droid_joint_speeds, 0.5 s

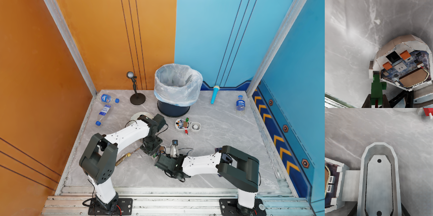R joints 68 110 57 -18 40 61, 243 0 14, 70 -1 -72, -1 -100 0, 42. L joints -36 101 73 -63 8 -84, 238 109 67, -10 -9 -99, 75 -66 -2, 12. Camera -123 51 882, 63 1 -77, 1 -100 -1

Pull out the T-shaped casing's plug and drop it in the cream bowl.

[0.00, 0.00, 0.00, 0.00, 0.00, 0.00, 1.00, 0.23, 0.13, 0.52, -0.20, -0.13, 0.97, 1.00]
